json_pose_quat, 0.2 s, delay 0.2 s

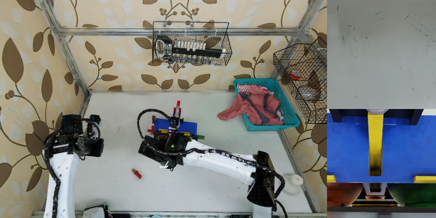R 268 23 208, 73 -14 -67, -15 -99 3, 8. L 241 332 213, 46 -7 -89, -14 -99 0, 27. Camera -120 54 893, 63 2 -78, 1 -100 -2
{"right": {"position": [0.268, 0.023, 0.208], "rotation": [0.047, 0.911, -0.063, 0.405], "gripper": 0.008}, "left": {"position": [0.241, 0.332, 0.213], "rotation": [0.017, 0.969, -0.069, 0.238], "gripper": 0.027}}

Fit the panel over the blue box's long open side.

{"right": {"position": [0.273, 0.028, 0.211], "rotation": [0.027, 0.916, -0.063, 0.395], "gripper": 0.000}, "left": {"position": [0.241, 0.331, 0.213], "rotation": [0.017, 0.968, -0.070, 0.239], "gripper": 0.028}}
